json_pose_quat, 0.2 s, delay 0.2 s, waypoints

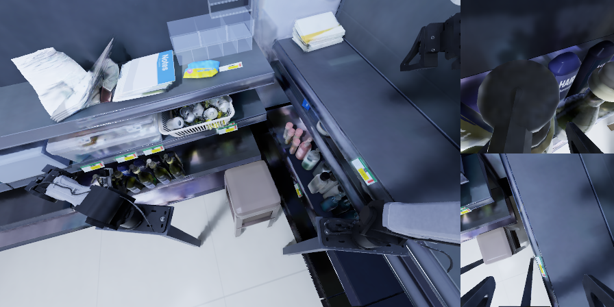R 277 -354 831, 48 -1 -88, 2 -100 2, 92. L 248 647 176, 90 -11 -43, -9 -99 6, 57. Camera -84 -1 1078, 49 8 -87, 8 -100 -5
{"right": {"position": [0.277, -0.354, 0.831], "rotation": [0.006, 0.969, 0.013, 0.247], "gripper": 0.092}, "left": {"position": [0.248, 0.647, 0.176], "rotation": [0.051, 0.845, -0.022, 0.531], "gripper": 0.057}}

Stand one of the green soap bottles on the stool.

{"left": {"position": [0.250, 0.655, 0.179], "rotation": [0.029, 0.847, -0.037, 0.530], "gripper": 0.056}}
